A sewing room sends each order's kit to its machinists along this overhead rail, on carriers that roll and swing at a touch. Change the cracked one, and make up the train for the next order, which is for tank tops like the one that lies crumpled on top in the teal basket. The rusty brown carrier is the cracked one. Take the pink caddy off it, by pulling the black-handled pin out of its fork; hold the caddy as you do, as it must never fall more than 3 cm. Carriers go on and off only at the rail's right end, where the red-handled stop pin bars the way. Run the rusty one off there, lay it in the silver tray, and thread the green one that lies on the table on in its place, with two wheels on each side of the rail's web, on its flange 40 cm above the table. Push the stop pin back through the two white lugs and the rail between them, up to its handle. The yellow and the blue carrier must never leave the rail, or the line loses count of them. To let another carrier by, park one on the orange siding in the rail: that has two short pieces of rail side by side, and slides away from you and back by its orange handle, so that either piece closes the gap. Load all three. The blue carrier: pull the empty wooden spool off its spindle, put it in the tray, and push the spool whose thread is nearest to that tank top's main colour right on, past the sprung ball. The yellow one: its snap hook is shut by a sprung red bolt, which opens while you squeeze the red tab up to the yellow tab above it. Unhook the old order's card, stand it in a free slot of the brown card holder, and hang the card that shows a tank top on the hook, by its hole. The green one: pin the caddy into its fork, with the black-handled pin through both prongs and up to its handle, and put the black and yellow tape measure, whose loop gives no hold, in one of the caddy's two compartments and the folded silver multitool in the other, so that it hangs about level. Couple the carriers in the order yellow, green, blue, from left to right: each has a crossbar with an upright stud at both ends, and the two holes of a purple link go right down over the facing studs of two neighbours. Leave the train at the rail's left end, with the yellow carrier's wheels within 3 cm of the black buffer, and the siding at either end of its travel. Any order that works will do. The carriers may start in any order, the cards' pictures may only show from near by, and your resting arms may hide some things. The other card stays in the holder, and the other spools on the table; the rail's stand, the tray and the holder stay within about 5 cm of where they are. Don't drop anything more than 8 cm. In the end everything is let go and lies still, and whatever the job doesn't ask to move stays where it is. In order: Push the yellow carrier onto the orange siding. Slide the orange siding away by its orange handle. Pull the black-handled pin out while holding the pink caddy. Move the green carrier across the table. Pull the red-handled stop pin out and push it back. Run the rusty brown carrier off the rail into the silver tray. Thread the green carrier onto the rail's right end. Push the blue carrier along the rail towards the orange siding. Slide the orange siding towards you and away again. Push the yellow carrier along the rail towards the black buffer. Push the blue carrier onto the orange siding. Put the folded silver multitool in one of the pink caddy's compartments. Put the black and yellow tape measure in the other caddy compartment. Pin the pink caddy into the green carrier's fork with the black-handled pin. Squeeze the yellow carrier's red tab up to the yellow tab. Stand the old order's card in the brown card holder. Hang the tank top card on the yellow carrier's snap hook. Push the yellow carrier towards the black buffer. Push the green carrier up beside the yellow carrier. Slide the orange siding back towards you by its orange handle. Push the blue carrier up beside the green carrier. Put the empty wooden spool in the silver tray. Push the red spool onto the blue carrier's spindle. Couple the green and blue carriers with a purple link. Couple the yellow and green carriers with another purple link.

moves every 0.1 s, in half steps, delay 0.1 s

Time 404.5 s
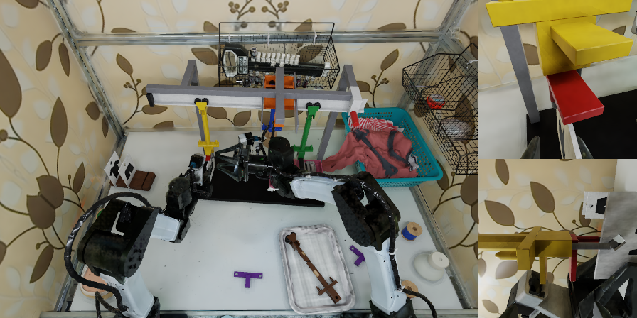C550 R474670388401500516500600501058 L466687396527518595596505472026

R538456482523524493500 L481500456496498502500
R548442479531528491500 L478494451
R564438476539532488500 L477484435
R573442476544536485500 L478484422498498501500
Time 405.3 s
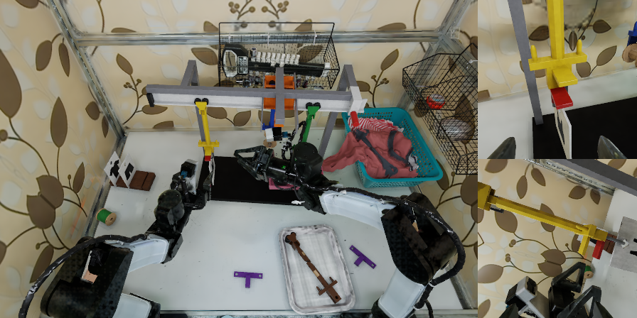C550 R493653378409500542517592536058 L466666383525503597597503475067

R609452473563536474500 L503362507523468487500
R611456473562534472500 L496382506517468489500
R616456473561536470500 L490422503510472493500
R622458472559536467500 L487448502505478497500
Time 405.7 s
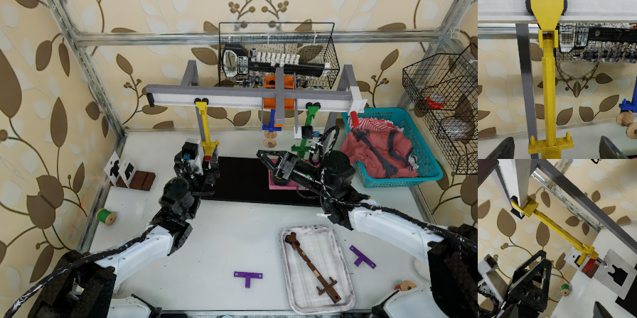C550 R509645374416495554532576556058 L470644384515487598599498485068

R631458476556540464500 L485480501500484500500
R640460481551544462500 L488496499497490504500
R645468487539548461500 L492504497495494504500
R646478494525550461500 L496504497495496504500
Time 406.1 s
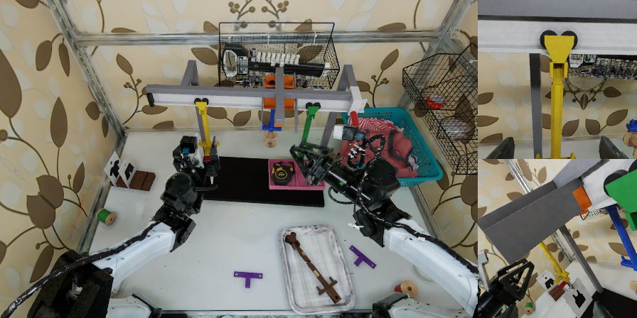C550 R534631370430485570558546567058 L468639385507484598600496492068

R649492494509554464500 L498504496495498504500
R649502494498556468500 L498502496495498504500
R648508484493562472500 L498500496
R644508472494566474500 L498496496
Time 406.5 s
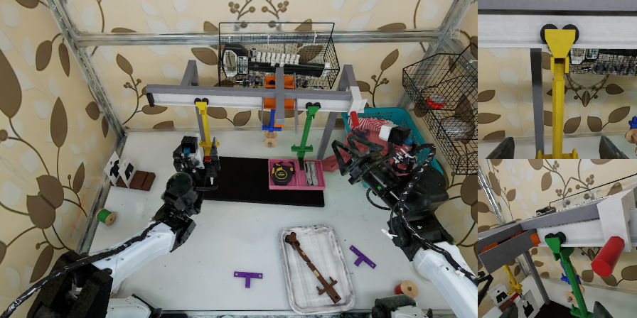C550 R559625369453488587582530549058 L468640385507486599600497493068

R636522454499570471500 L499496498
R631534445505572469500
R612550446507568468500
R598564455507562468500
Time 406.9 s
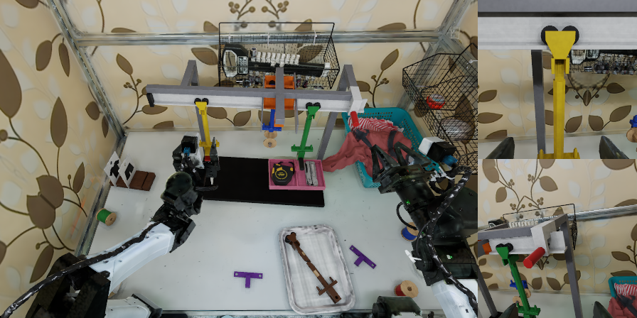C550 R579623358484483597597515519058 L468640385506486599600498493068

R573558471503550474500
R557548479501540479500
R535526490501524488500
R522516494501514493500
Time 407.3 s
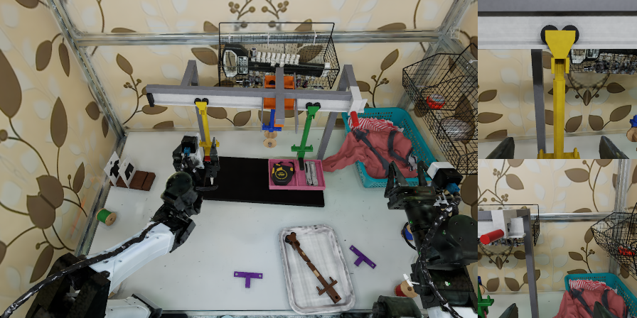C550 R588629353501482598600503499058 L468640385506486599600498493068

R512514501499508498500
R509514500
R507514501
R505514502
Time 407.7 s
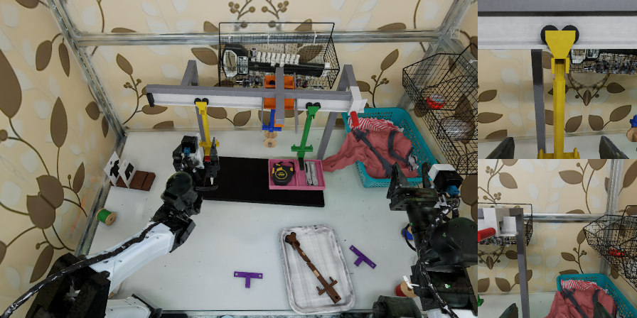C550 R589629353504482598600501497058 L468640385506486599600498493068

R504510500
R502504499
hold
hold
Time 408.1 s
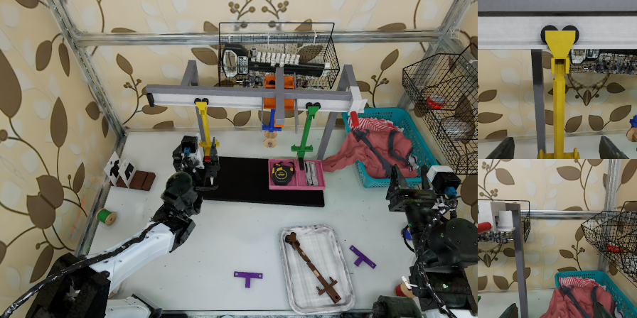C550 R590631353505483598600501495058 L468640385506486599600498493068

hold
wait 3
L498498505
L497496508502500499500
L499494516504500498500
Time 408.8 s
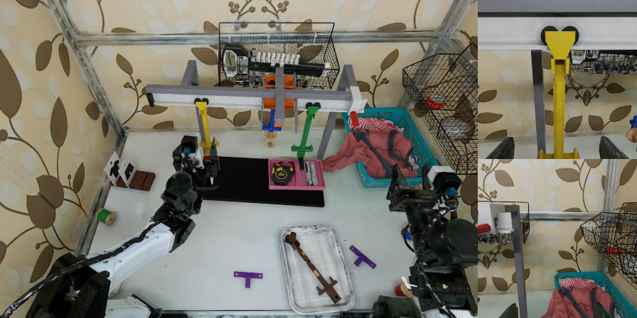C550 R590631353505482598600501495058 L468639385506486599600498493068

L502496521504502498500
L502502532
L503508538499502498500
L504510540
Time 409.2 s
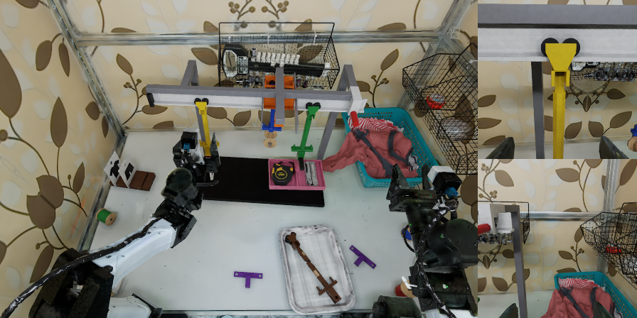C550 R590631353505482598600501495058 L468637388506484598600497494068

L505510542
L504512540
L503512543
L505512542
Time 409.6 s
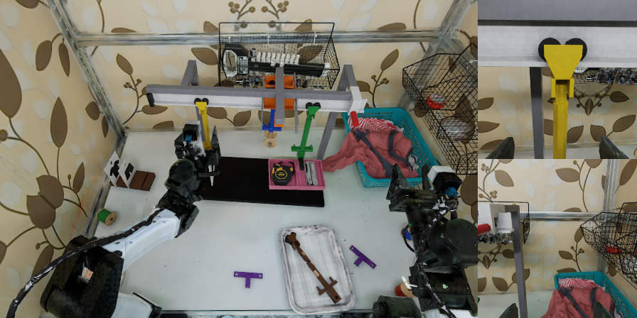C550 R590631353505482598600501495058 L469637394506484598600497494068

L505512542
L505512542
L505514542
L504514536
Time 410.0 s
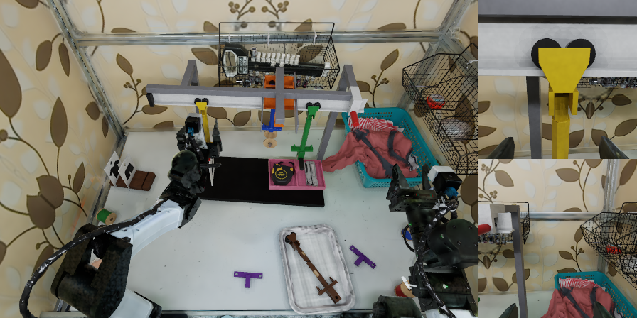C550 R590631353505482598600502495058 L469637400506483598600497494068

L502516528
L502518517498502501460
L502520513496502502460
L495520512496502502470
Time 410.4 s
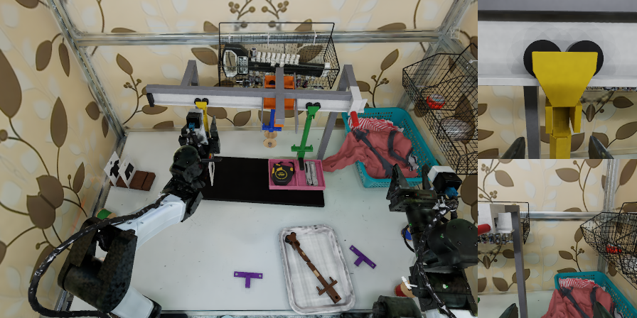C550 R590631353505482598600502495058 L469637402506483598600497493029

L489520510496500502491
L474522510496500502495
L461522510
L449522509
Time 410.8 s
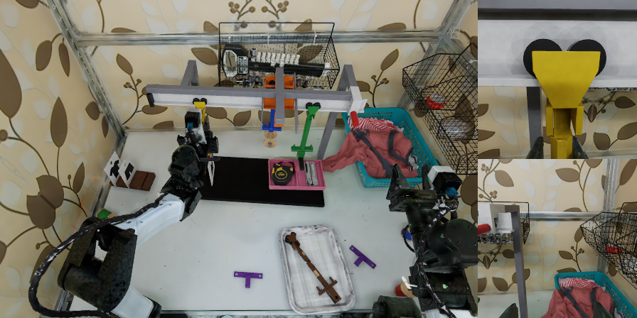C550 R590631353505482598600502495058 L467637403505483598600497494020

L445524507495502503500
L445524502495504503500
L448522499495504503500
L450522498494504501500
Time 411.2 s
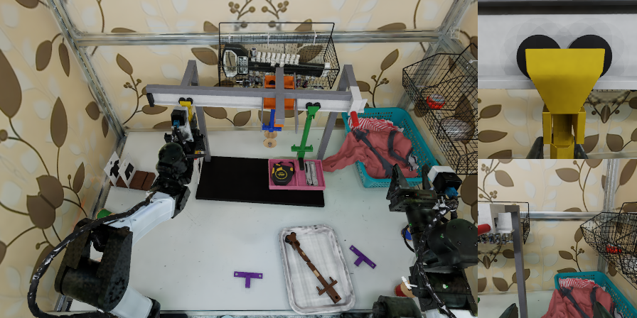C550 R590631353505482598600502495058 L457637405504483598600498496020

L450524498494506501500
L453526499494506501500
L453528499491506500500
L462528499491506500500
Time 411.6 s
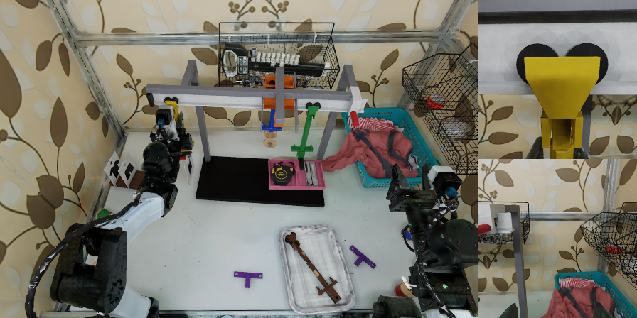C550 R590631353505482598600502495058 L448636406503482598600499496020

L470528497491506500500
L482530495493506499500
L491532495491506500500
L497532495491506500500
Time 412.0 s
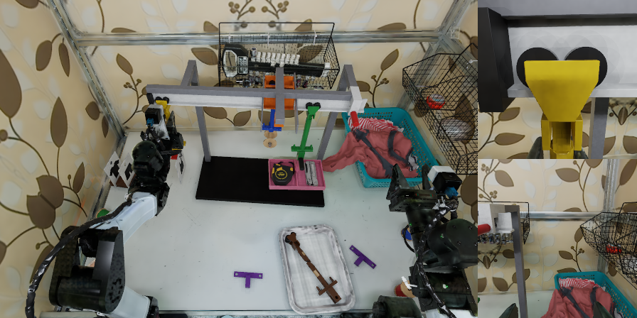C550 R590631353505482598600502495058 L444636406504482598600499495020

L498528496493504499500
L497528495493502499540
L496528495493502499540
L497530493492502497530
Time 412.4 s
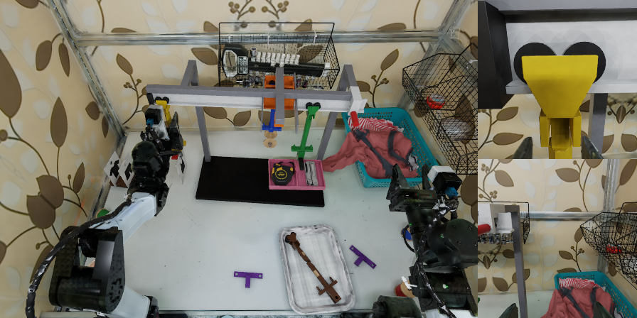C550 R590631353505482598600502495058 L444637406506483598600499494059

L496524491493502499509
L498512483496500500505
L499504476
L497506466
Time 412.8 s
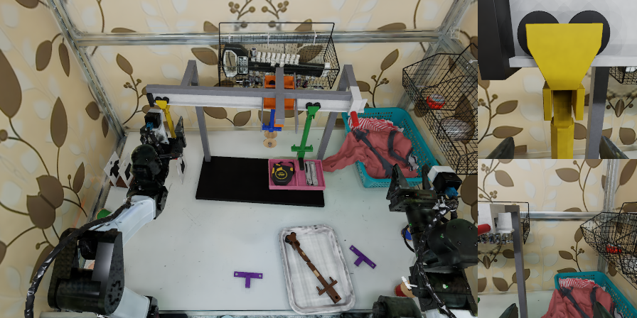C550 R590631353505482598600502495058 L443639403506484599600499494068

L498510463
L498514450
L500514440
L498514432
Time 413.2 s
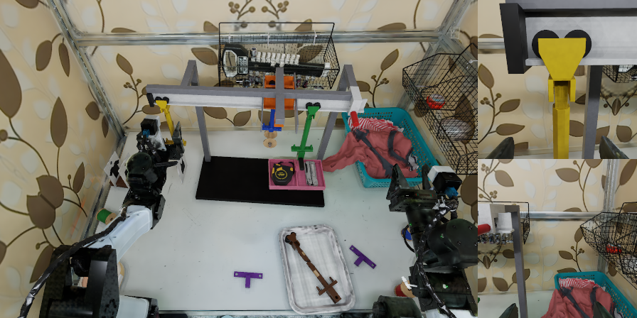C550 R590631353505482598600502495058 L443638395506484599600499493068

L495512429
L494516456
L498520483494500501500
L500526504491500500500
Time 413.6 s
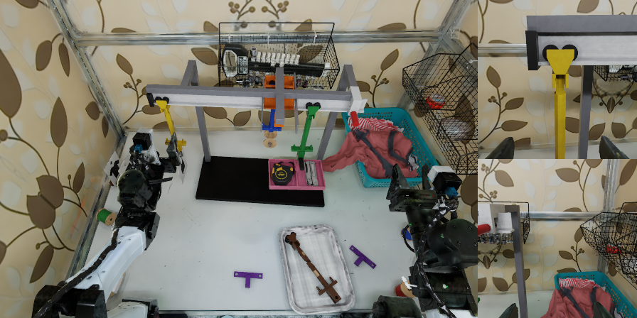C550 R590631353505482598600502495058 L442636386506481598600498493068

L502532508489500501500
L502530508489500501500
L502530508491500500500
L501526506491500500500
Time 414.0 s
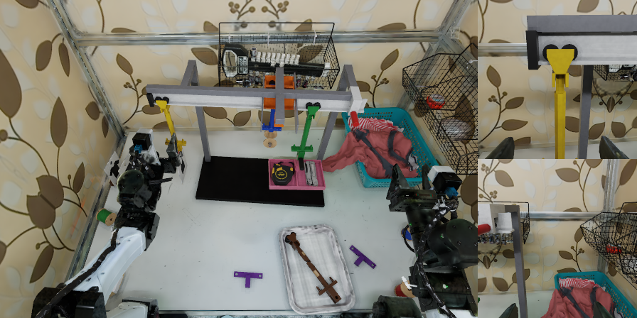C550 R590631353505482598600502495058 L442637386506483598600498493068

L500520504
L499508503
hold
hold
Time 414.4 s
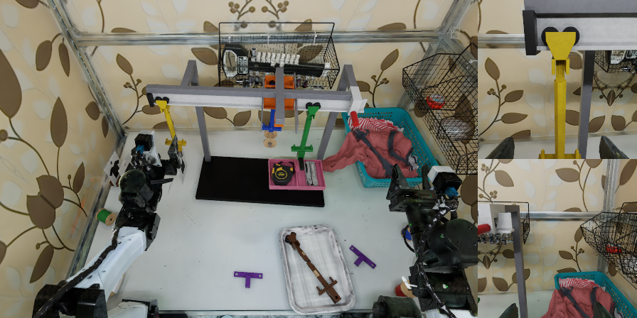C550 R590631353505482598600502495058 L442640387506486599600498493068

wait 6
L517498498
L531500496
L568504494
L590508492
L617510490503494501500
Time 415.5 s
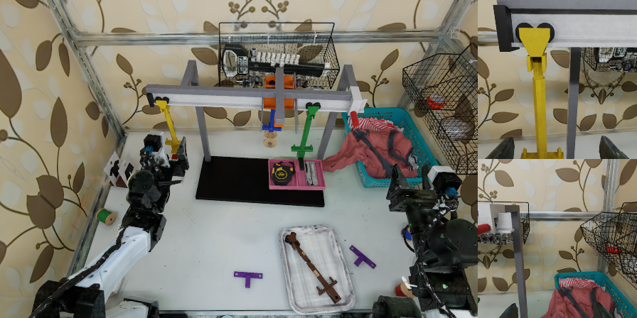C550 R590631353505482598600502495058 L454642386511488599599497488068

L626506490504488500500
L628496489508484498500
L623478492512480497500
L615466493514478493500
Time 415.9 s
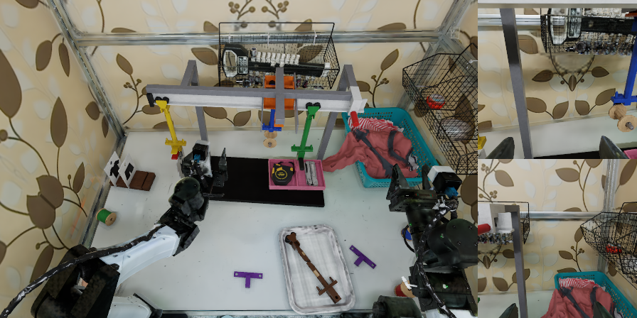C550 R590631353505482598600502495058 L481650383516492598599500484068

L613464494514480493500
L610470493512480492500
L612476492510482493500
L614480491508484494500
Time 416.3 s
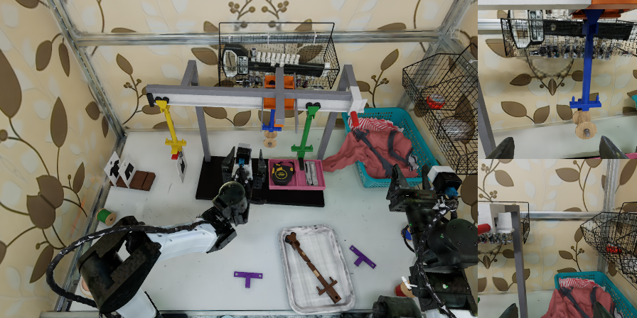C550 R590631353505482598600502495058 L505649382512489599599500487068

L616486492506486495500
L615490493505488496500
L615494493503488496500
L599492498502490499500
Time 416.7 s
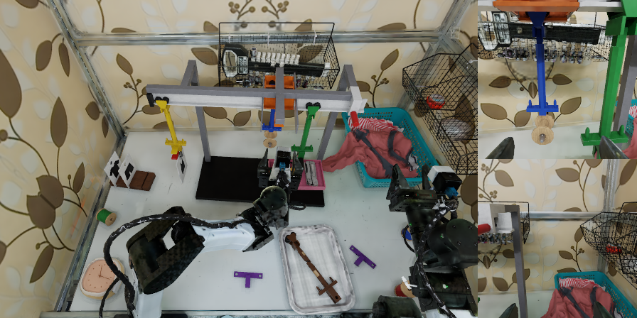C550 R590631353505482598600502495058 L527649380510486599599497490068

L587492505502490499500
L556496519501492502500
L537500531499494503500
L517506536498496505500
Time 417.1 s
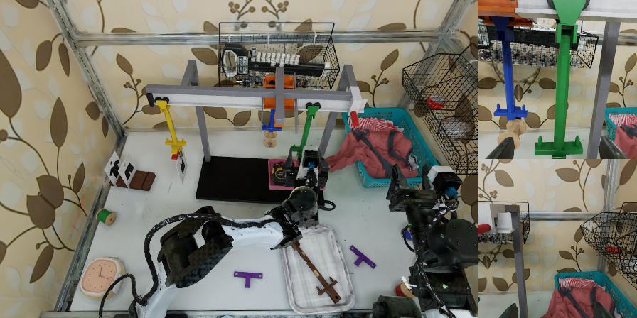C550 R590631353505482598600502495058 L539648381507484598599494492068

L512504539498498505500
L506504544498498505500
L506504548
L511504546
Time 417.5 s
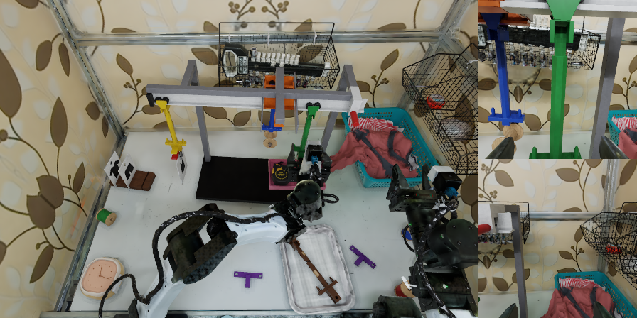C550 R590631353505482598600502495058 L539647387504484599600494495068

L514506542498504505500
L517506540498504505500
L516508541498504505500
L515506540500504504500
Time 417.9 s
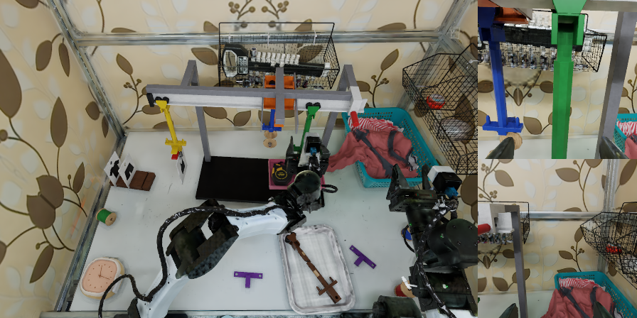C550 R590631353505482598600502495058 L540647393504484599600494495068

L513508540500504504500
L513506531
L512504525
L511506514498504505460
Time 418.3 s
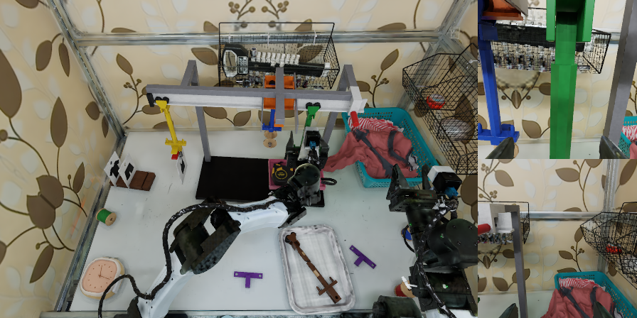C550 R590631353505482598600502495058 L540648397504484599600495495068

L512506510498502505460
L504506509498502505470
L499506507499502503491
L486506507500502504495
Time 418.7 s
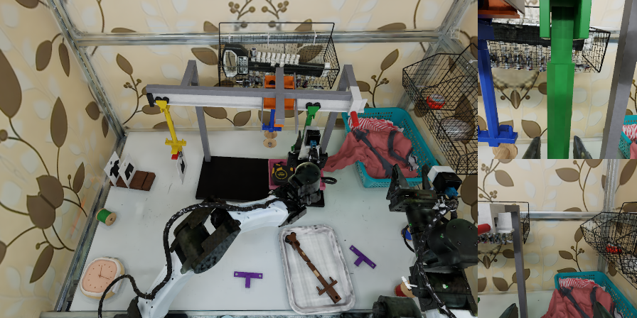C550 R590631353505482598600502495058 L540648397505485599600496494020

L475506508
L457504508
L444482507
L427460505504500494500
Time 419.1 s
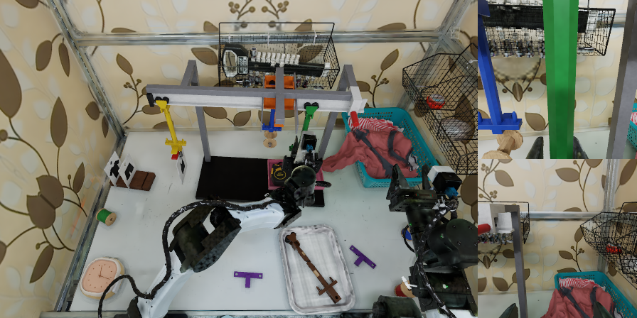C550 R590631353505482598600502495058 L536657399507489599600502493020

L416444505506500490500
L407444505508500489500
L406446503510500488500
L406448503510500488500
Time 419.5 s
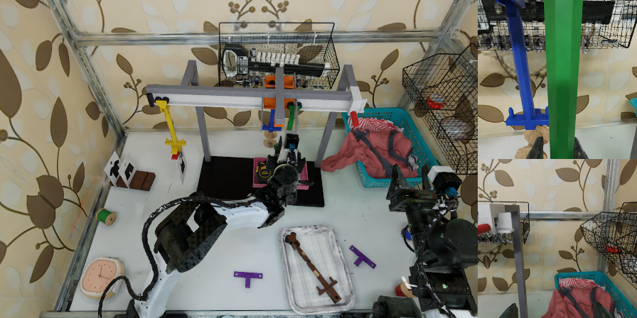C550 R590631353505482598600502495058 L523656400506490599600503495020

L410450502510502488500
L412450503510504488500
L414452502510504488500
L414452502510504488500
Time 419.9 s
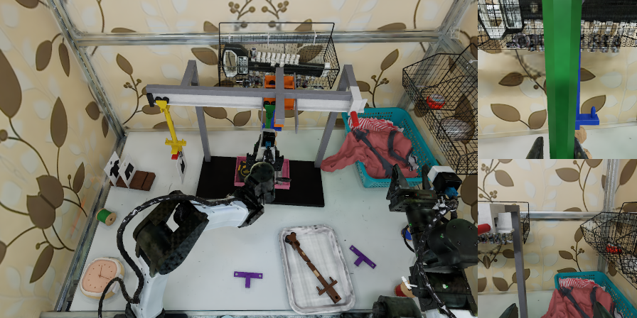C550 R590631353505482598600502495058 L509655401505491599600503495020

L415454499511504490500
L415456499511504490500
L415458499511504490500
L418458500512504492500
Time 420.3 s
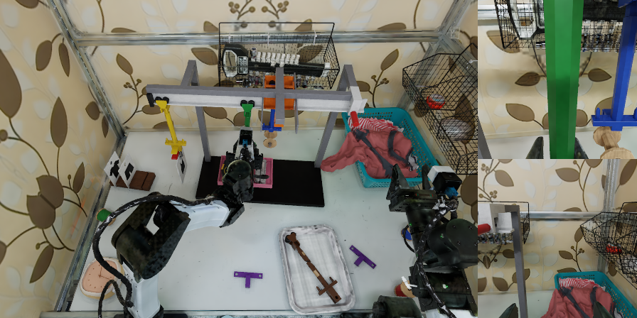C550 R590631353505482598600502495058 L495655402504491599600502496020

L418458500512504492500
L424460499512506492500
L429460497510506493500
L442460495510506493500
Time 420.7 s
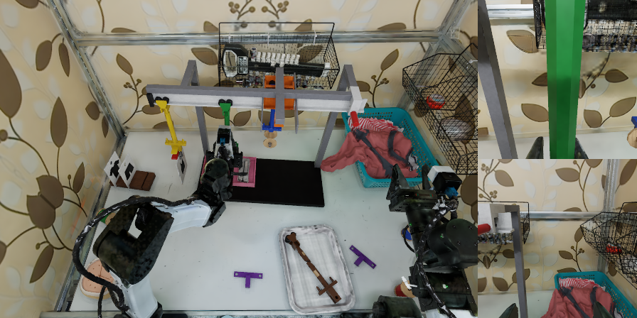C550 R590631353505482598600502495058 L481655404504490599600501496020

L451460495511506495500
L464464495511506495500
L471470494509506496500
L481470494509504496500
